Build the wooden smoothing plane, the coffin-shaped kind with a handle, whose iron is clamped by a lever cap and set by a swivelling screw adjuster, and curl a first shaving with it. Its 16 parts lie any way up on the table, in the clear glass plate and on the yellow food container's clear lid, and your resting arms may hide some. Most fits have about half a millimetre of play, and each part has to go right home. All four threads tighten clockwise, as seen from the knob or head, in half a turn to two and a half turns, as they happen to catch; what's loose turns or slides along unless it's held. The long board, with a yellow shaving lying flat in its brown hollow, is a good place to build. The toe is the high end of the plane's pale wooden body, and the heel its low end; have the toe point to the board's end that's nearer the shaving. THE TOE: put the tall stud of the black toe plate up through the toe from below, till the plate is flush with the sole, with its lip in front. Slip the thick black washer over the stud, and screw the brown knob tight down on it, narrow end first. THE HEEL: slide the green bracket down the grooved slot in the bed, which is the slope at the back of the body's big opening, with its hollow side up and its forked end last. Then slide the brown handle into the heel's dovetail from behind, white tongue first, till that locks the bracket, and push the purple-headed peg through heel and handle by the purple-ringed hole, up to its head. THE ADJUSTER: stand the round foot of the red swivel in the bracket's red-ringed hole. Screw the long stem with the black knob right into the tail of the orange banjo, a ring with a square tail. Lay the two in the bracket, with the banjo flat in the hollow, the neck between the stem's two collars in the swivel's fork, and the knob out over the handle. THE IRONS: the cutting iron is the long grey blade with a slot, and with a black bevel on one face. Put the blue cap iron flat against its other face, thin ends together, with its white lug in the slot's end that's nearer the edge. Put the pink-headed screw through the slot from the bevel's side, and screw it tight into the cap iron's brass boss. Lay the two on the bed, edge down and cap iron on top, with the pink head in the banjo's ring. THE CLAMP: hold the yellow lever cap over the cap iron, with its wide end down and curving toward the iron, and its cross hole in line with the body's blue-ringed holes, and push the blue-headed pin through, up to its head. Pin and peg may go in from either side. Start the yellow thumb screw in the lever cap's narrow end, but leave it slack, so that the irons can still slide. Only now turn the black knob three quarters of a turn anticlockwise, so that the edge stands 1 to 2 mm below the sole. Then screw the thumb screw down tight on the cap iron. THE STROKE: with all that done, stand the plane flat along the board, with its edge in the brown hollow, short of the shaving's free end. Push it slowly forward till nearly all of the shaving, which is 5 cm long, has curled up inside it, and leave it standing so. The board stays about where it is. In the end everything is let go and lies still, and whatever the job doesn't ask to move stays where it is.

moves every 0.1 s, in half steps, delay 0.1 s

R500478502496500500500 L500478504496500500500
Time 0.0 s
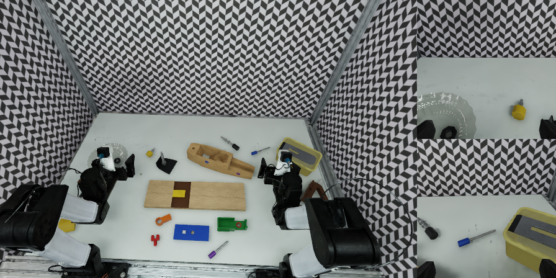C550 R565678373507517598600501493095 L413678378507515599600498493094

R498456504492500500500 L498456506492500500500
R500438510480500501500 L499438512480500501500
R501434516468500499500 L499436518466498501500
R502470504450498500500 L500476508446500502500
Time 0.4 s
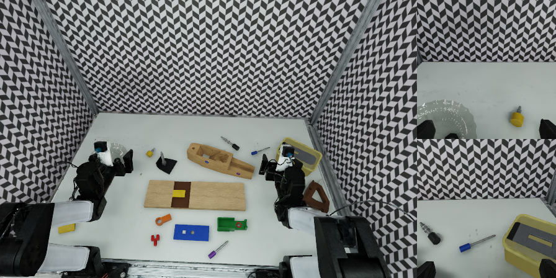C550 R565666375507519598600501493095 L413666380507516598600498493094

R501512488434498501500 L500518494432498503500
R499540470426498501500 L501548474424500503500
R500542460426498501500 L500548460424500505500
R502530448432498503500 L500532450430500505500
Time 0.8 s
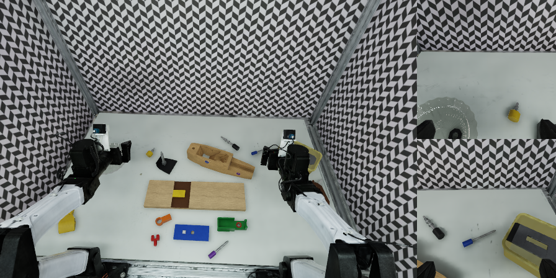C550 R564665375506545589600499493095 L413665381507544589600497494094

R501518442436498503500 L498518444434500507500
R501512434438498503500 L497510434436500507500
R499510430438498503500 L497510428436500507500
R499510424438498505500 L497512422436500507500
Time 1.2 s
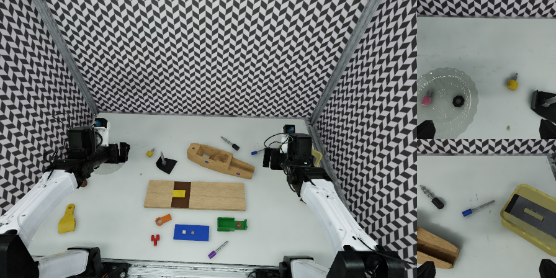C550 R565664368505567574600498494095 L413663375506567574600497495094

R500512418436498505500 L496514416434500507500
R500506410436498505500 L496508408434500507500
R498500410438498505500 L494500406438500507500
R497500426452498504500 L495502424452500506500
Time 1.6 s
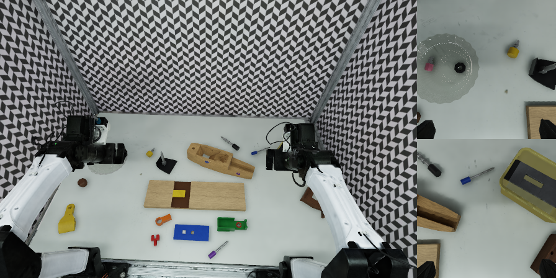C550 R565663359504585553600499494095 L412663366504585553600498496094

R497500430458498504500 L495500428458502506500
R497498436462498504500 L497498436462502506500
R498490444468498505500 L498490444466502505500
R498488454472498505500 L496486452472502505500
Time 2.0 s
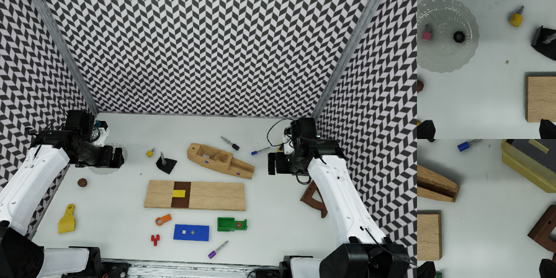C550 R564662351503593537600499495095 L412662358503593537600498496094

R498490460478498503500 L496490458476502505500
R499492466480498503500 L496492462480502505500
R499490468482498503500 L497490466482502505500
R497488472484498503500 L497488470482502505500
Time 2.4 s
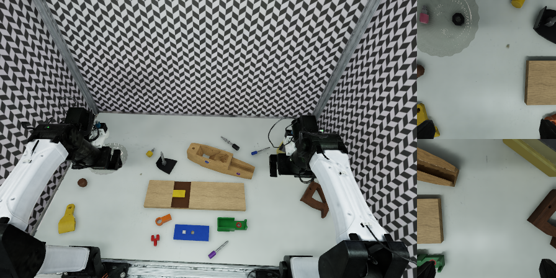C550 R564662346502596528600499495095 L412661354503596528600499496094

R497486472484498503500 L497486472484502505500
R499488476486498503500 L499488474486502505500
R499492482490498502500 L499492478488502505500
R499494486492498502500 L499492484492502502500
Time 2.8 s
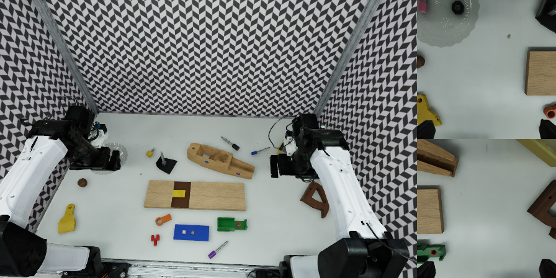C550 R564660344502597524600499495095 L411660351502597523600499495094

R498494490494498502500 L498494490
R498494492 L498494492
R500492494 L498492494
R500494496 L498492494
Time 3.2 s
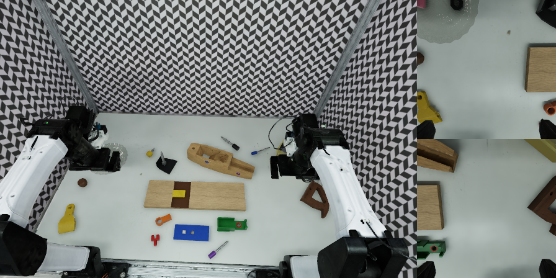C550 R564660343501598522600500495095 L411660351502598521600499495094

R500496496 L498494494
L498498496
hold
hold
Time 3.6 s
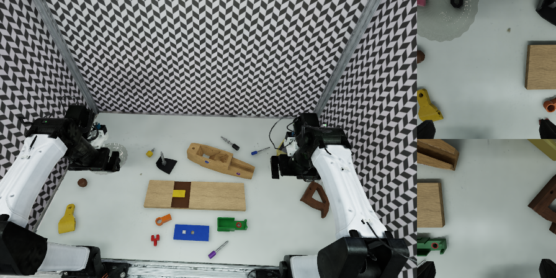C550 R564660343501598521600500496095 L411660350502598520600499495094

hold
hold
L513504519502504500460
L526508539502508500460
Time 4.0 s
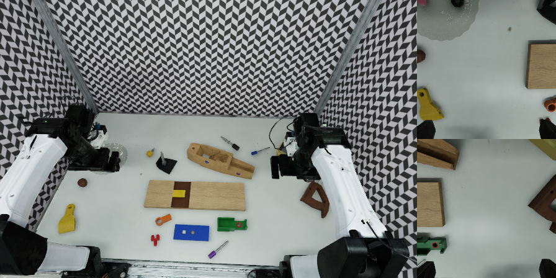C550 R564660343501598521600500496095 L411660350501598520600500495075

L543514560504514500460
L551518574506516500479
L556518580510518500489
L539510560510512500500
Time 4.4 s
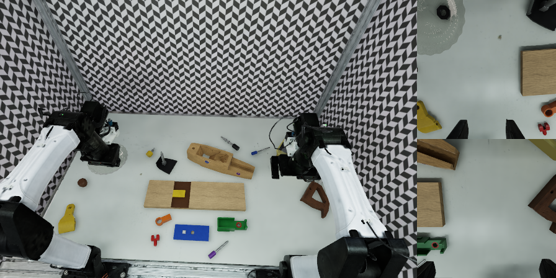C550 R564660343501598521600500496095 L419663359502598518599500485035

L541512556510512500500
L547514558510512498500
L561522569510516498500
L546520554508512498500
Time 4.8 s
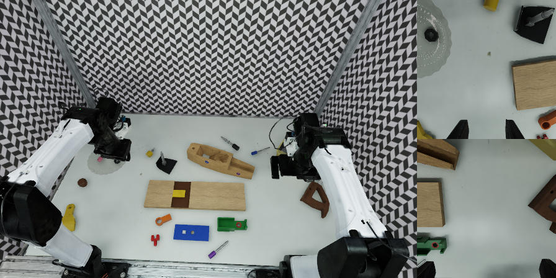C550 R564660343501598521600500496095 L426666367504598519598501478035

L548522552510512498500
L554522552510512498500
L567528561510516498500
L552524548508512498500
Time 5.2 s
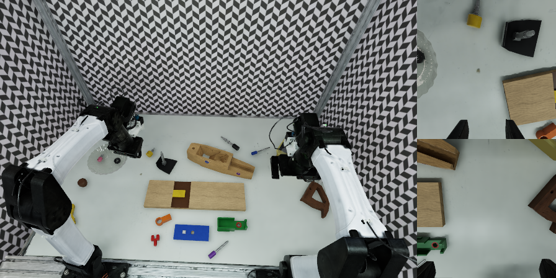C550 R564660343501598521600500496095 L434670373505598520596501471035

L548528544508510498500
L546526538510508498500
L550526542510510496500
L548528538508508496500
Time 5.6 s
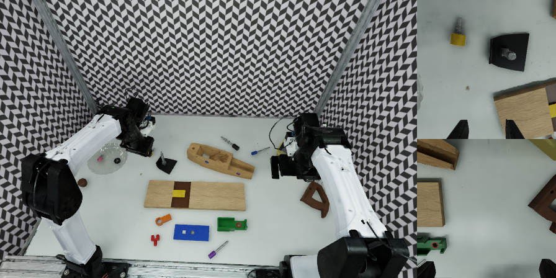C550 R564660343501598521600500496095 L441676378506598521594501466035

L540522536508506496500
L531518531508506496500
L527516525508504496500
L523514521506504498500
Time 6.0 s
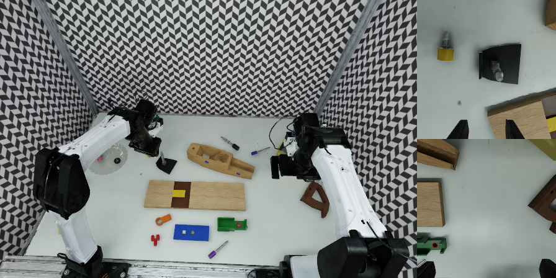C550 R564660343501598521600500496095 L444679381507597522593501463035

L521516517506502498500
L521518515
L519518515504502498500
L517520515
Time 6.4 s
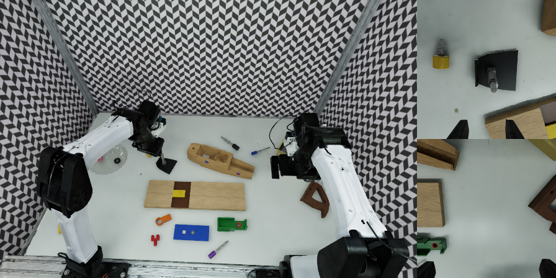C550 R564660343501598521600500496095 L447681382508597523592501462035

L513518511
L510512510
L510504508
L508504508
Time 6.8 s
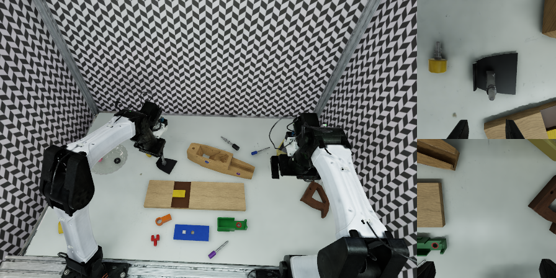C550 R564660343501598521600500496095 L447682383508597522592501462035

L508504508
L506504506
L504506504
L502506500
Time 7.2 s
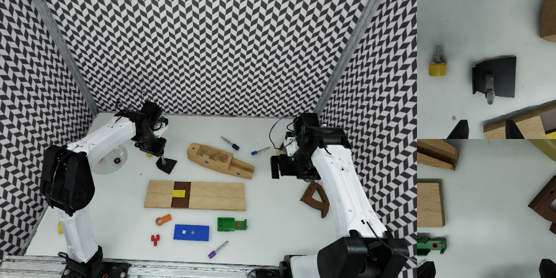C550 R564660343501598521600500496095 L448682384509597524592501461035

L502506498
L500504496
L500504496
L498504496
L498504496
L500504496
L498504496
L498504496
hold
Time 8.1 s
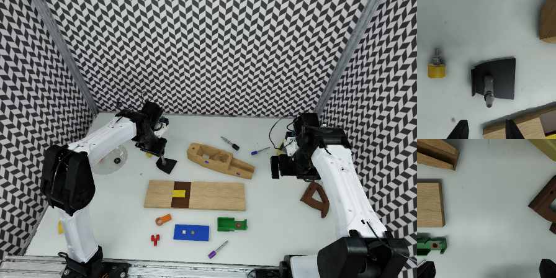C550 R564660343501598521600500496095 L448683384509597524592501461035

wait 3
L504518508
L511538516502502498500
L511546518
L511544518
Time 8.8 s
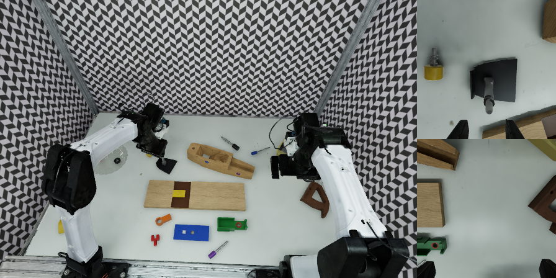C550 R564660343501598521600500496095 L448688384508597522592501461035

L511528520
L511520520506500498500
L509520518
L507524514
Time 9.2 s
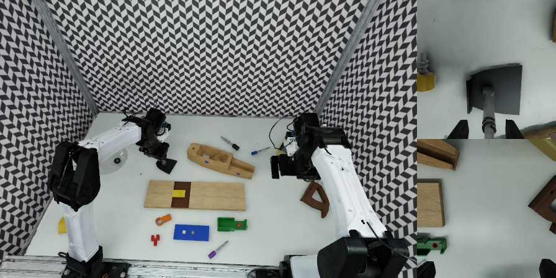C550 R564660343501598521600500496095 L449693386508597523592501461035

L507526512
L507524512
L507514512
L507514512
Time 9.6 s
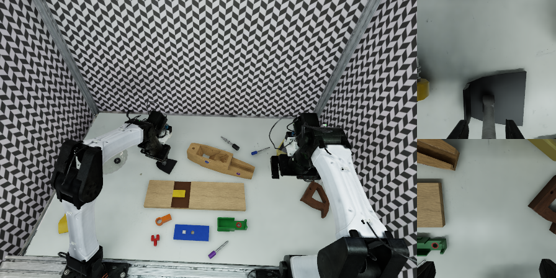C550 R564660343501598521600500496095 L450697387508597523592501461035

L506512510
L506516510
L506518508
L506518508
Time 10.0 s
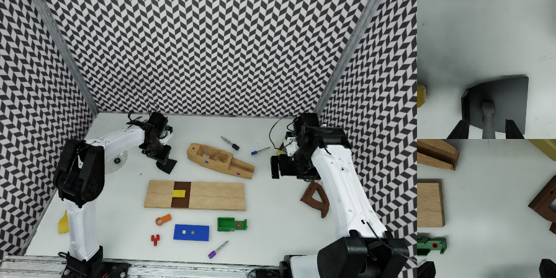C550 R564660343501598521600500496095 L450699388509597523592501462035

L504516508
L504508506
L504504506
L504500504
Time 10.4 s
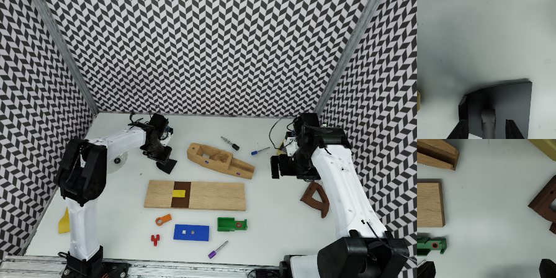C550 R564660343501598521600500496095 L450701389509597523592501462035

L504500504
L504500504
L504500502
L502500502
hold
L502500502500500500465
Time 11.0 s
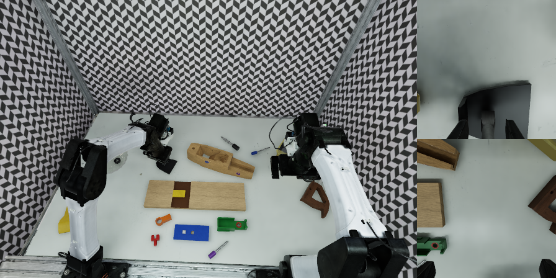C550 R564660343501598521600500496095 L451701389509597524592501461035

L500502500500500500465
L500502500500500500487
L500502500500500500491
L500502500500500500491
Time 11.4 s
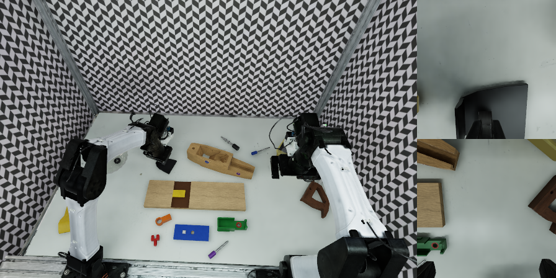C550 R564660343501598521600500496095 L451701389509597524592501461010

L500502500500500500491
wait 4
L500494500
L500486500
L500462500
L500438498
L515420473500494500491
L532408451502486498491
L539412426502480498491
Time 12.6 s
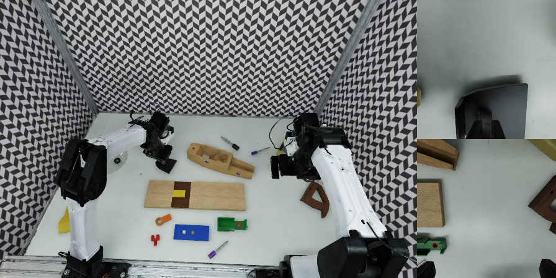C550 R564660343501598521600500496095 L453698386508597521593500463010

L536416418504474496491
L519432425504472498491
L509452426504470500491
L507462424504468500491
